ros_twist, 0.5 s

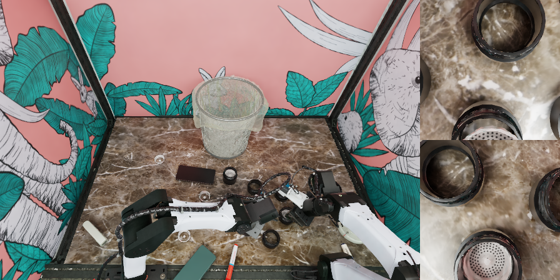R 209 -232 74, 29 32 -90, 76 -66 1, 56. L 171 -76 69, 35 -26 -90, -58 -82 1, 43. Camera -141 64 890, 64 0 -77, 1 -100 0

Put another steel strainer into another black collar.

right_twist: {linear: {x: -0.001, y: 0.000, z: 0.002}, angular: {x: 0.00, y: 0.00, z: 0.00}}
right_gripper: {position: 0.056}
left_twist: {linear: {x: 0.001, y: 0.001, z: 0.000}, angular: {x: -0.01, y: 0.00, z: 0.01}}
left_gripper: {position: 0.000}
